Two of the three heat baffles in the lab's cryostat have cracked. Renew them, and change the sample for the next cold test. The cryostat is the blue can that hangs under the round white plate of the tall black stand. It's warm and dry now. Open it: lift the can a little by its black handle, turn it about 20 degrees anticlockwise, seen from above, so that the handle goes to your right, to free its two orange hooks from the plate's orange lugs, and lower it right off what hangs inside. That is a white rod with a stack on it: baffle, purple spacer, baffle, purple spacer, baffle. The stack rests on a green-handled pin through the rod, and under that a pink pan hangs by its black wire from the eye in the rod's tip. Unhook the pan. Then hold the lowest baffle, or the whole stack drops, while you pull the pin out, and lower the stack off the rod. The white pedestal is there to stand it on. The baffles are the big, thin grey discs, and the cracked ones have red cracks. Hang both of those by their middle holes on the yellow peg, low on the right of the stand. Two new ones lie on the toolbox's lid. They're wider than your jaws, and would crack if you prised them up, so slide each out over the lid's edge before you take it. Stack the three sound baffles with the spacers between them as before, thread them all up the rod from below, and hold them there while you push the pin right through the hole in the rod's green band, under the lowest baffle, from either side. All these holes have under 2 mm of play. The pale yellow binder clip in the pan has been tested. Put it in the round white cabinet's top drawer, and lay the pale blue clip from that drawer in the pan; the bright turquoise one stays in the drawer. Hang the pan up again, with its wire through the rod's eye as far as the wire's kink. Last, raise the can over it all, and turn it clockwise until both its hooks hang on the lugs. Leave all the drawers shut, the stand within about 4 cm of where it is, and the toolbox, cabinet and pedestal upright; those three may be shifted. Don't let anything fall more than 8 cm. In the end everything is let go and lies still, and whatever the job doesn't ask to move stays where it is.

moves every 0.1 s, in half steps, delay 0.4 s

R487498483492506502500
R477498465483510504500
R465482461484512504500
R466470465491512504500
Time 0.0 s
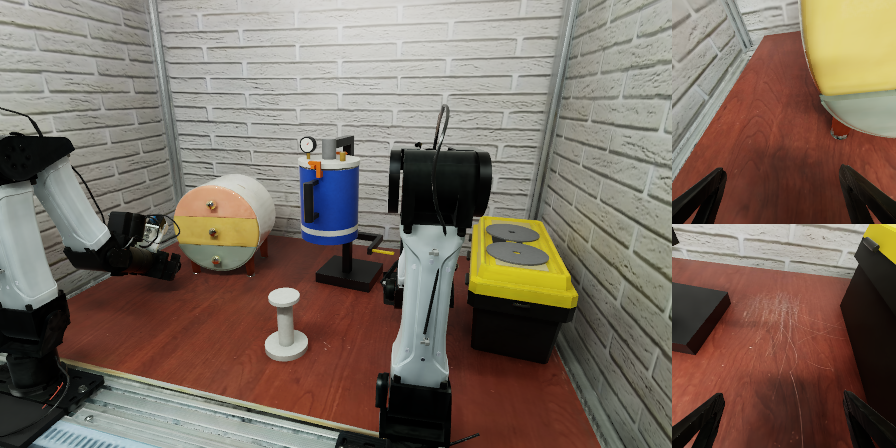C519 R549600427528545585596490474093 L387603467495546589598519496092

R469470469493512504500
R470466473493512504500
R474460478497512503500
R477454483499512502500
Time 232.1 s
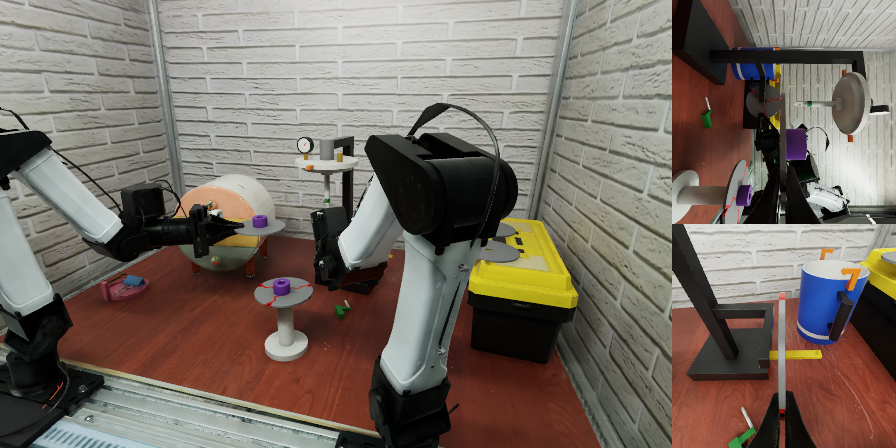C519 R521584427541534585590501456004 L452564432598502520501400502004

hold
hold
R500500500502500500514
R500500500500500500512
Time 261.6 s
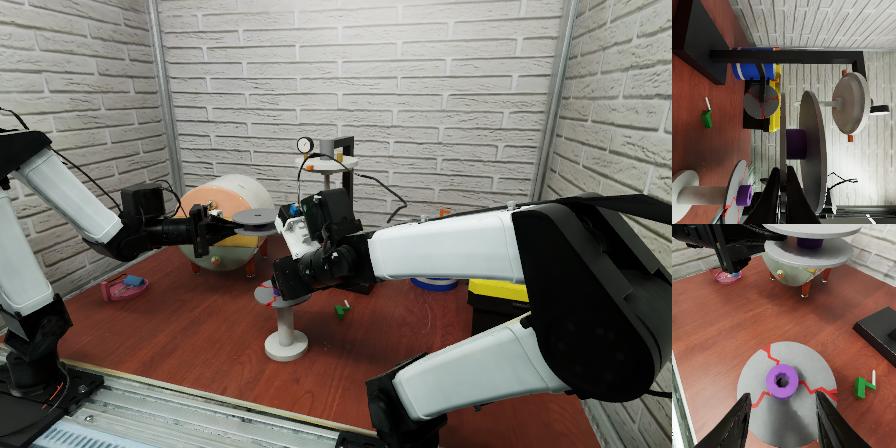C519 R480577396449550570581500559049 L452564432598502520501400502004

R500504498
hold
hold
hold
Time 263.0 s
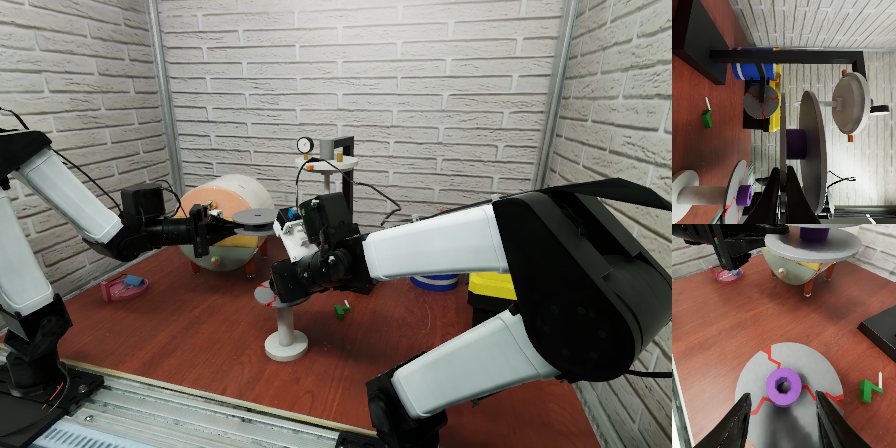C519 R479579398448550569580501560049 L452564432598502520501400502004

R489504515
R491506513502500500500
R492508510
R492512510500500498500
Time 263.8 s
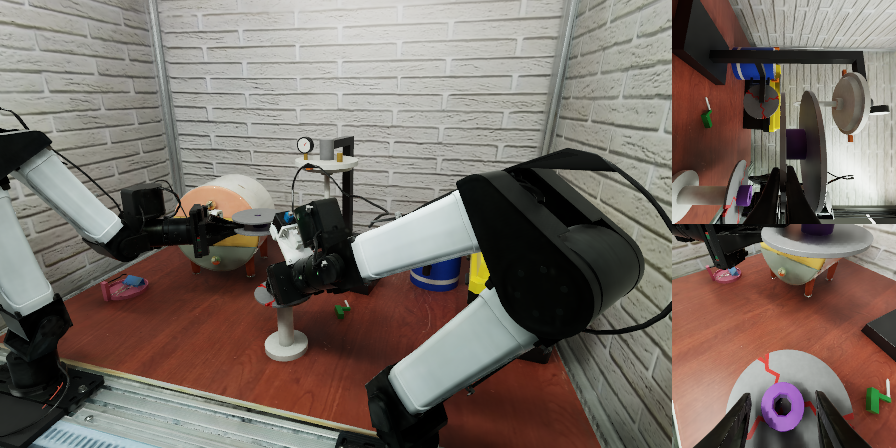C519 R477582401448550569580501560049 L452564432598502520501400502004

R497498505
R497498505
R497498505
hold
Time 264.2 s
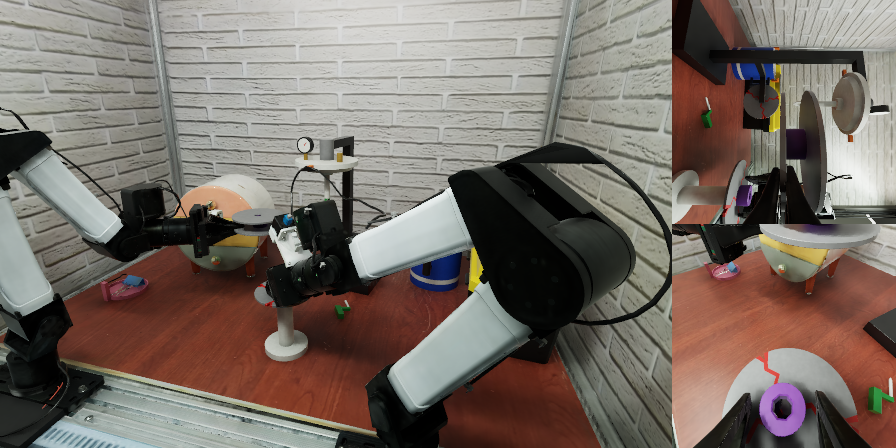C519 R476584401448551569580501560049 L452564432598502520501400502004

hold
hold
hold
hold
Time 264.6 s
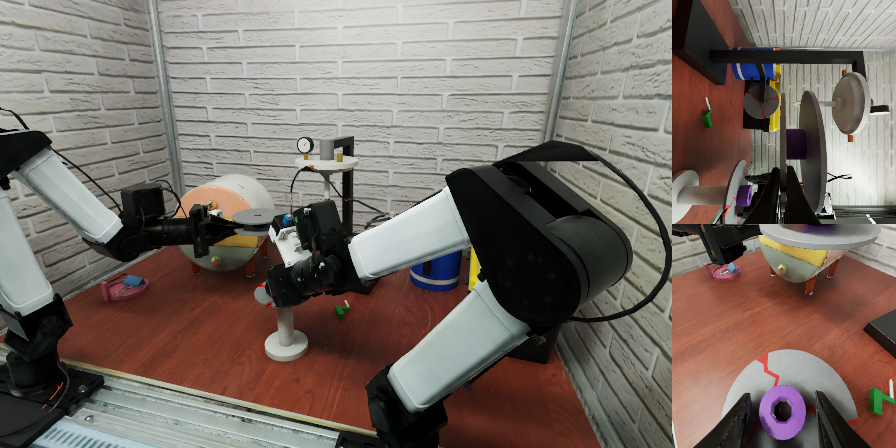C519 R476584402448551569580501560049 L452564432598502520501400502004

R500498500500500500494
R500498500500500500494
R500498500500500500488
R500498500500500500488
R500498500500502500488
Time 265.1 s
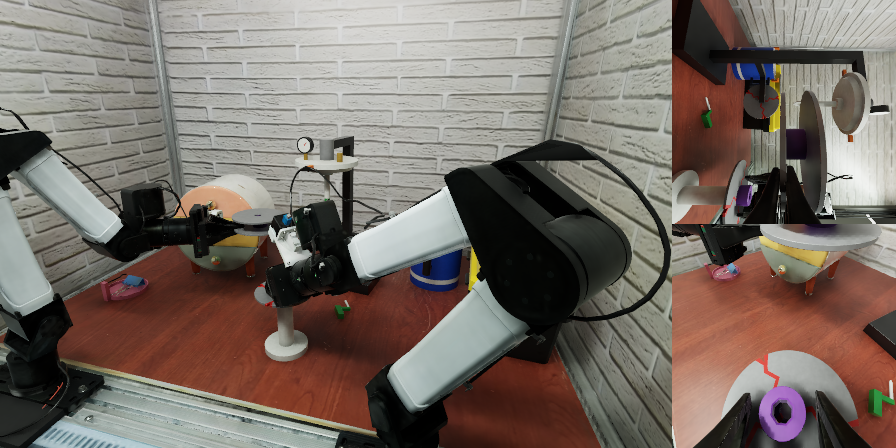C519 R476584402448550569580500560048 L452564432598502520501400502004

R500498500500502500488
R500498502500502500488
R500498502500500500494
R500498502500500500494
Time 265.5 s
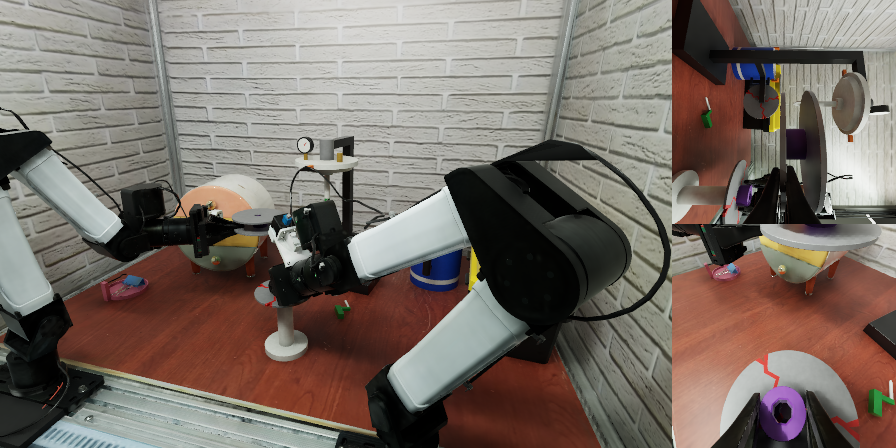C519 R476584402448550569580500560034 L452564432598502520501400502004

R500498502500500500494
R498498500500500500504
hold
hold
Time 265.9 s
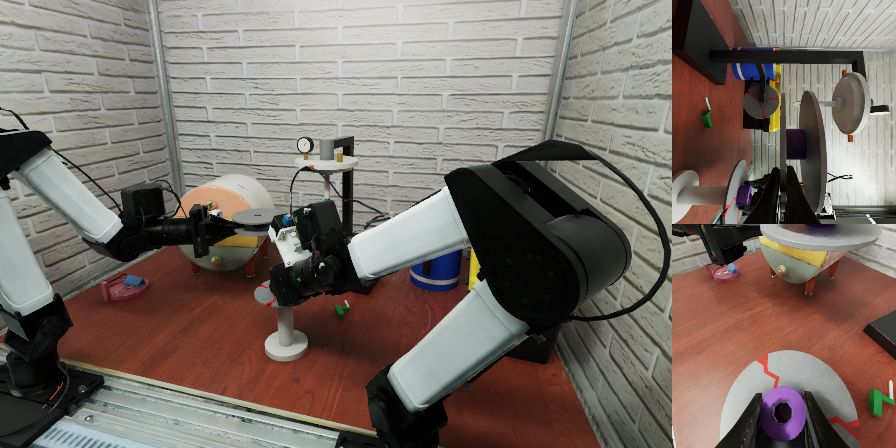C519 R476584402448550569580500560031 L452564432598502520501400502004

hold
R503490497496502499500
R507482494493502496500
R510466498495506495500
R511454501498512499500
R507448504500514500500
R505450505498516500500
R503454505498516500500
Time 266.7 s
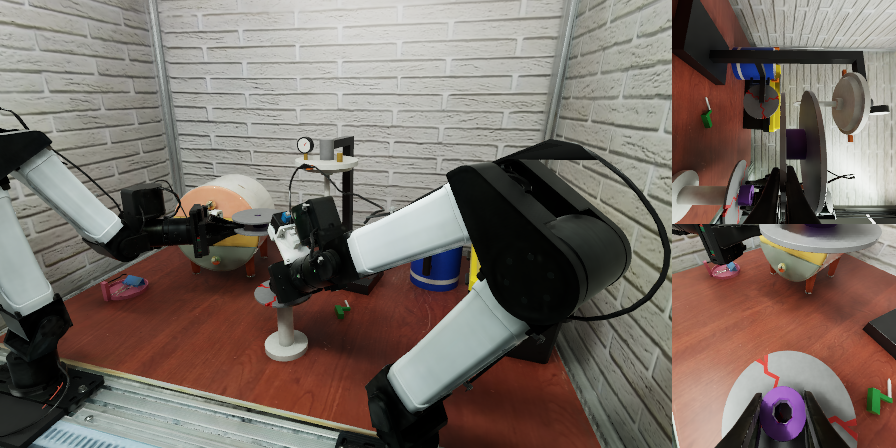C519 R476583402449552568580500560031 L452564432598502520501400502004

R504458507498516500500
R504462507498516500500
R504464509498518499500
R502462514498518500500
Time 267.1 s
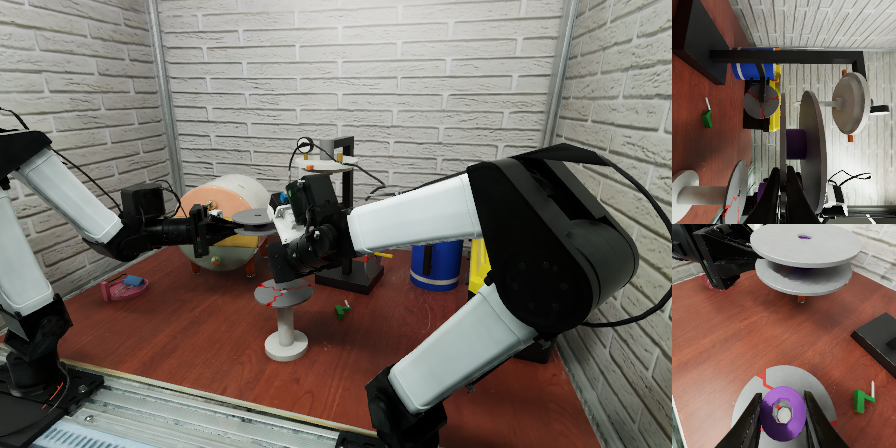C519 R476573403453552571583500555031 L452564432598502520501400502004

R501460518498518500500
R497460521498518500500
R495462522498518500500
R493468522498516500500
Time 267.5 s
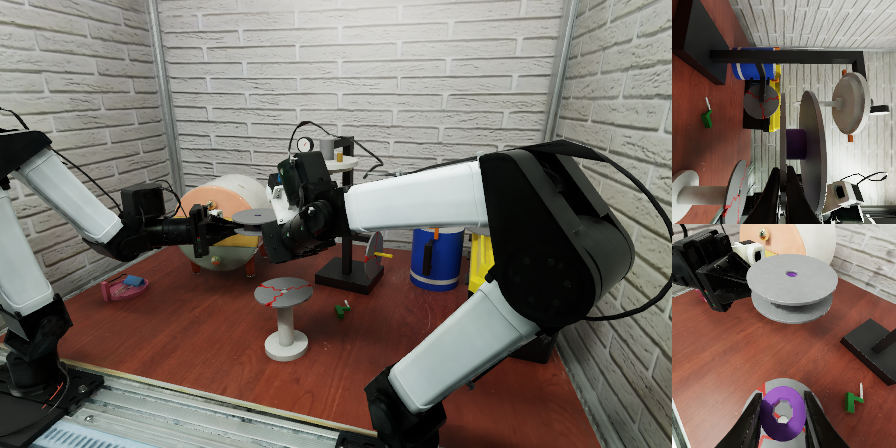C519 R476565405457551575587500550031 L452564432598502520501400502004

R494472524498516500500
R493478529498516500500
R489478530500516502500
R488480534500516502500
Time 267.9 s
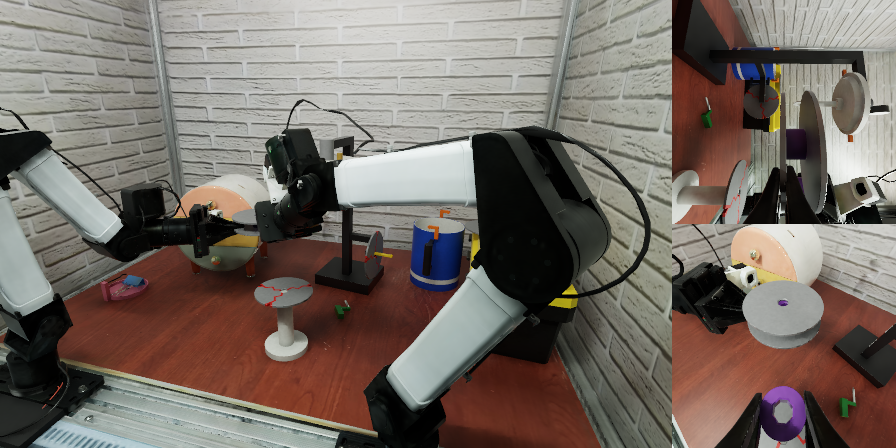C519 R474558409462550578590500543031 L452564432598502520501400502004

R485480539500516502500
R484482543500516502500
R483486546500516502500
R486494541500516502500
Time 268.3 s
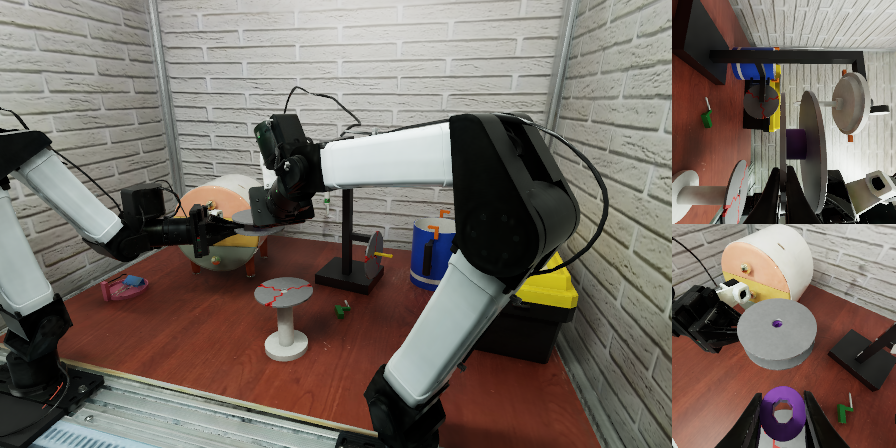C519 R472553414468550580593500537031 L452564432598502520501400502004

R488496540500514502500
R488498540500514502500
R487494545500514502500
R484496552502516501500
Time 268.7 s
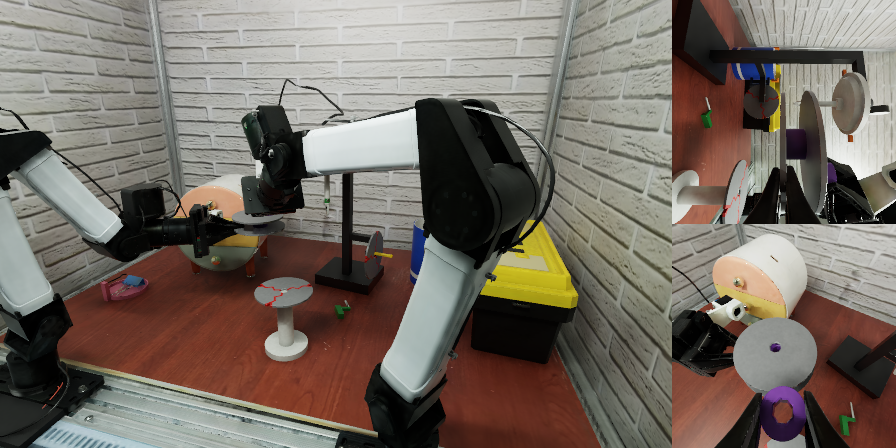C519 R468551421473550582595500531031 L452564432598502520501400502004

R484498552502516501500
R490500542500514502500
R493500537502512501500
R496498532503510503500
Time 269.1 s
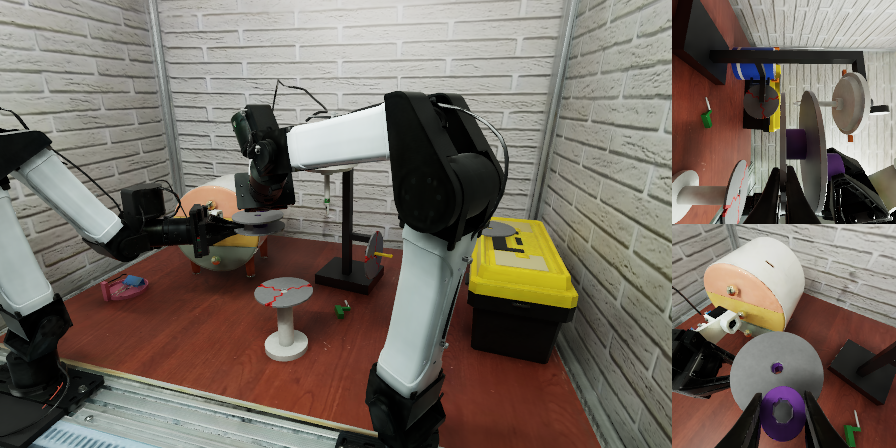C519 R465550427476550583596500527031 L452564432598502520501400502004

R495500528503508503500
R496502524503508503500
R498504517503506503500
R501506512503506503500
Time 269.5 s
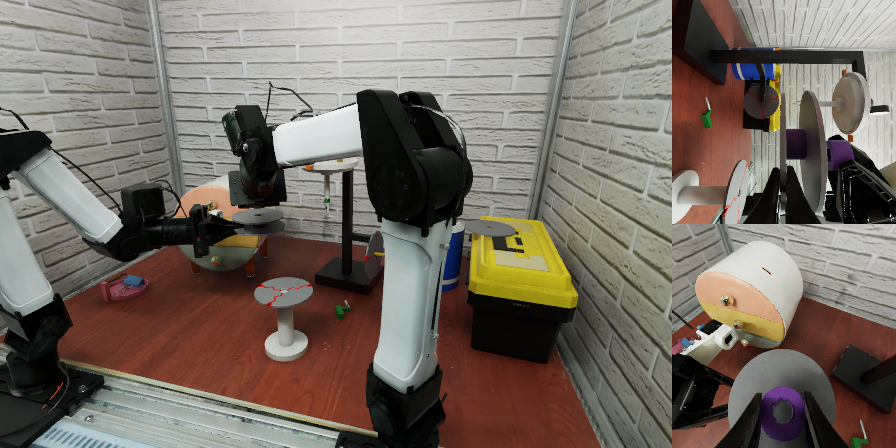C519 R461551433480551584597500523031 L452564432598502520501400502004

R502508510503504503500
R502514508
R504520507
R503522505
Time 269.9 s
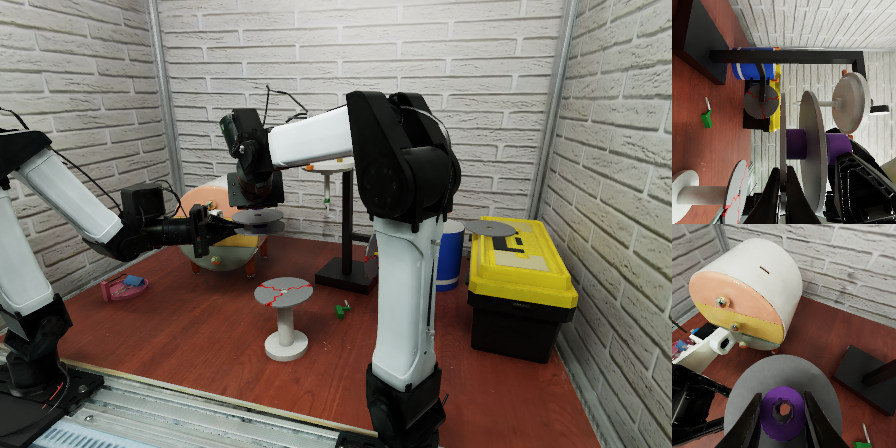C519 R460552436481551584598500522031 L452564432598502520501400502004

R505526503
R505524503
R505524503
R505524503
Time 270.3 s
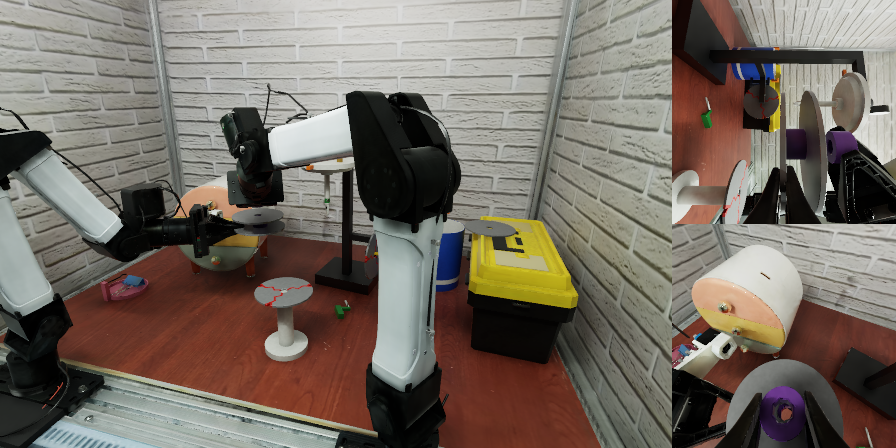C519 R460552436481549585598501521031 L452564432598502520501400502004

R505524503
R507520502
R505512503
hold
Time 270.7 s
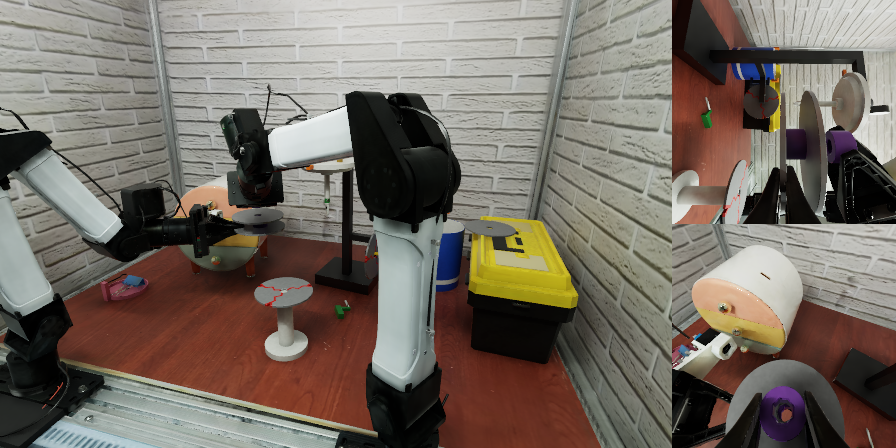C519 R460552436481549585598501521031 L452564432598502520501400502004

hold
hold
hold
hold
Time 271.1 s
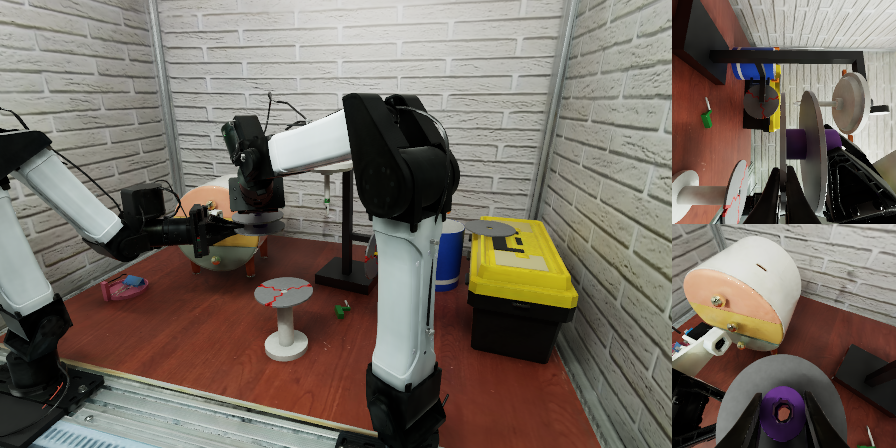C519 R461555437482550585598501520031 L452564432598502520501400502004

hold
R498504499
R496506499
R496512499
R498518499
R500514498
R498506500
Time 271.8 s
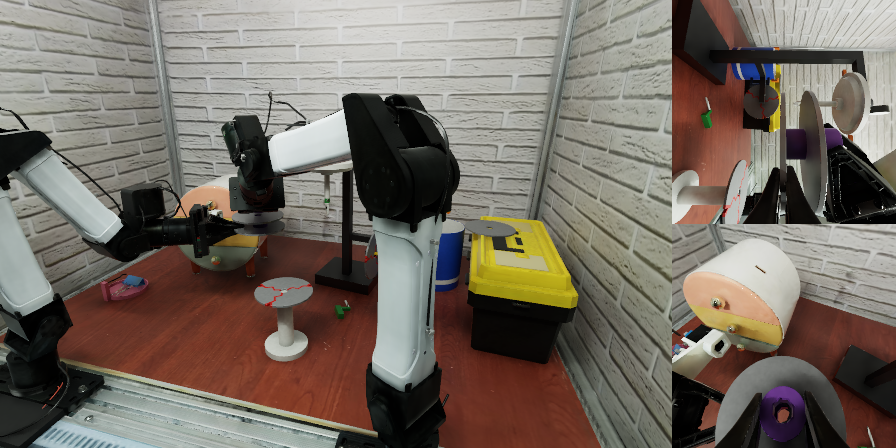C519 R461555437482550585598501520031 L452564432598502520501400502004

hold
hold
hold
R498500500500500500514
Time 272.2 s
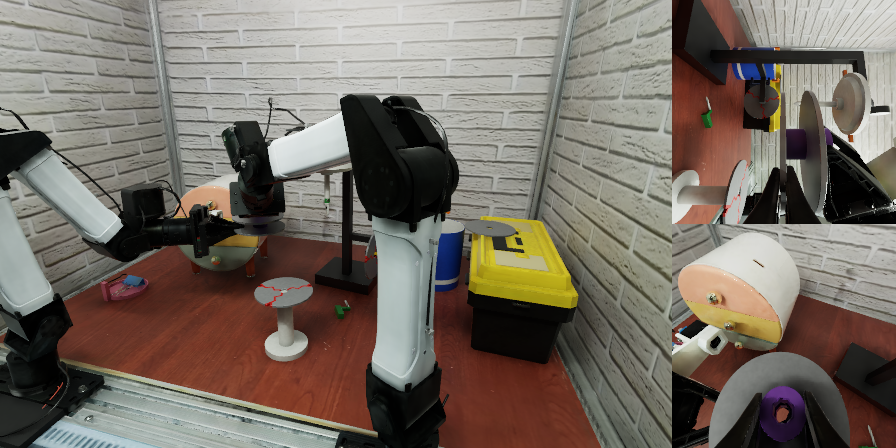C519 R461557437483550585598501519031 L452564432598502520501400502004

R498500500500500500513
R500500500500500498509
hold
hold
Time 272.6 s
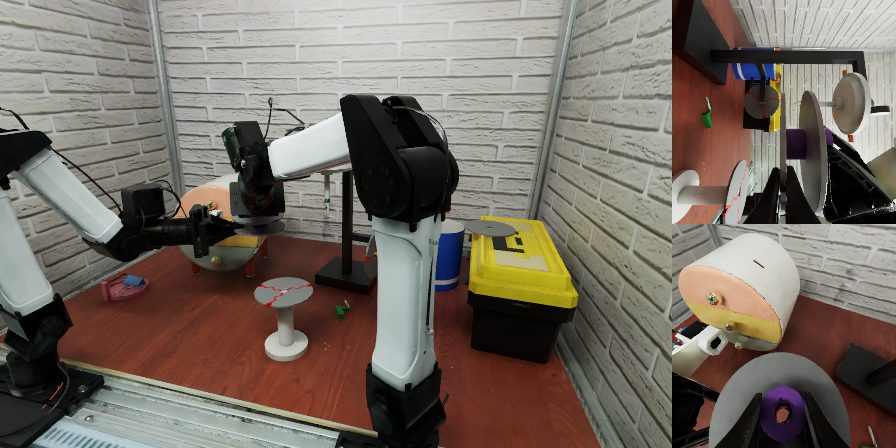C519 R461557437483550585598501519033 L452564432598502520501400502004

hold
R504490491497500497500
R510480481495502495500
R512460476497502495500
R513440472501502498500
R524432465509502494500
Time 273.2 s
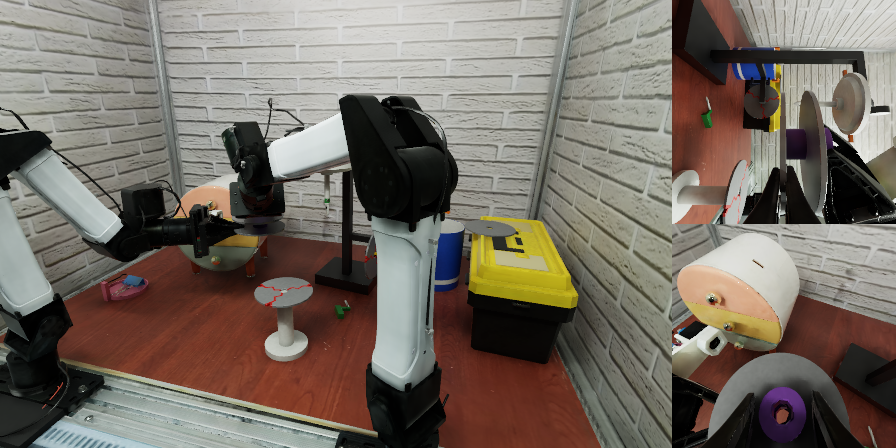C519 R461557437483550585598501519043 L452564432598502520501400502004

R539430457514504490500
R555436449516504483500
R568454443517506477500
R567480446512504474500
